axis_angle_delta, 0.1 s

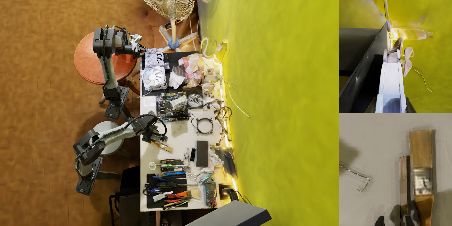R 310 74 21, 53 -5 -84, -13 -99 -2, 22. L 81 577 51, 96 26 -8, 8 2 100, 25. Camera 437 -119 1255, -9 28 -96, 96 29 0

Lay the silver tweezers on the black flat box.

right position: -0.4 -0.4 -1.1; rotation: -0.71 0.54 0.46 1.6; gripper: 2.1
left position: 0.3 -0.5 -0.3; rotation: -0.34 -0.89 -0.30 1.3; gripper: 0.0
